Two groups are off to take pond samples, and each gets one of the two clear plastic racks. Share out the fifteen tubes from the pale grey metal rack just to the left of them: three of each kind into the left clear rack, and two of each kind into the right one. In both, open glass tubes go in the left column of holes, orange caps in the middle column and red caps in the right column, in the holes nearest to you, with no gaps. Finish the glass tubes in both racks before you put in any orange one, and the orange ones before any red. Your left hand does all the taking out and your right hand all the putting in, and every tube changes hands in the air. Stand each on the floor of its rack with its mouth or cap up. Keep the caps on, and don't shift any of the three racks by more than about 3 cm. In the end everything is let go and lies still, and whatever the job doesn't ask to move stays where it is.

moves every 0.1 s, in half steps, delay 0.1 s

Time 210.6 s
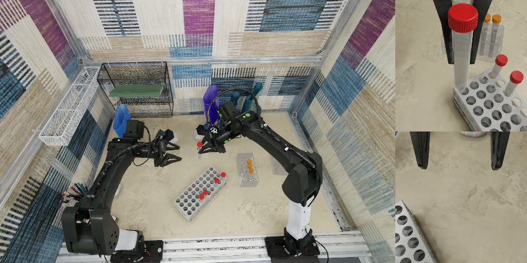C551 R491666352423560481479505598015 L476659347584549520525498403050

hold
hold
hold
hold
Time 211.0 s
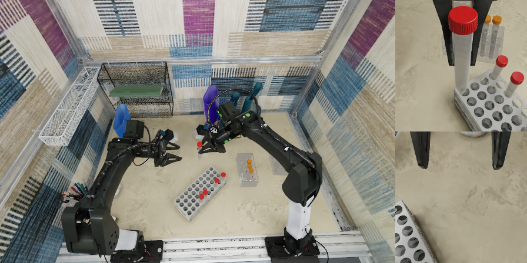C551 R491666352423560481479505598015 L476659347585549521525498403050

L500504497
hold
hold
hold
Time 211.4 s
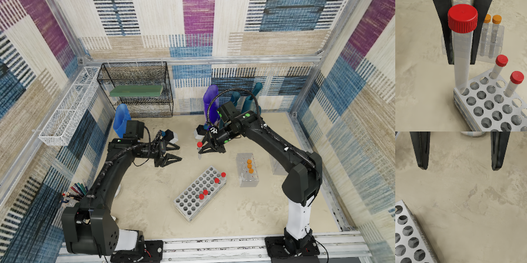C551 R491666352423560480479505598015 L476659347585549521525498403050

hold
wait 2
R518500499 L501502498499494502500
R538500499502504501500 L504500495499488502500
R566500500502506501500 L509500484498480503500
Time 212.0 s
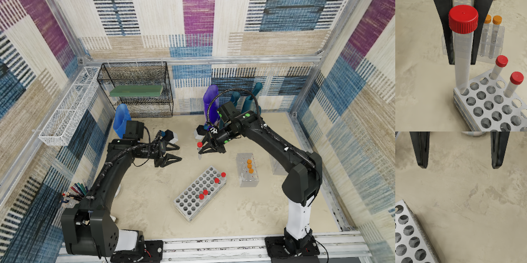C551 R491667352423561480479506598015 L476659346584549522526497404050

R588494499502510501500 L513496480500474503500
R597476501506510505500 L517496478500472503500
R598470494508508506500 L520498483500468503492
R595474487507506508500 L523500490500464503492
